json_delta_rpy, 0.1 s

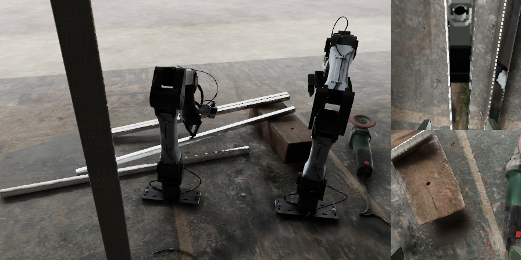R 272 -278 306, 47 -2 -88, -1 -100 2, 92. L 276 201 107, 5 -10 -99, -89 -45 0, 49. Camera -855 15 836, 84 13 -53, 15 -99 0

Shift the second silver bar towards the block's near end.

{"left": {"position": {"x": 0.4, "y": -1.1, "z": -9.9}, "grip": 0.54}}
